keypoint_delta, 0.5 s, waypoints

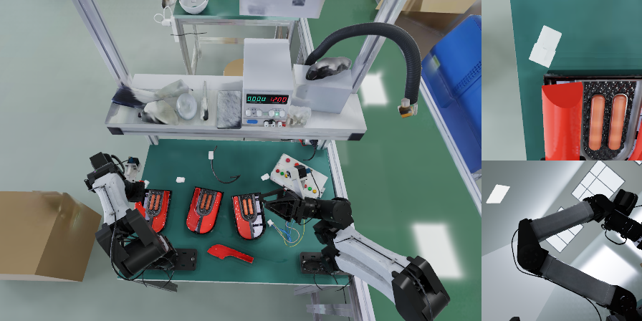R 73 662 255, -95 -31 1, -23 73 64, 54. L -362 863 354, 2 98 21, 100 -1 -5, 19. Camera 971, 1 86 50, 100 -1 0

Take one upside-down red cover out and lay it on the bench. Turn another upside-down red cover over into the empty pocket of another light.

R500504500501498500500506504 L499518497498501493509502492
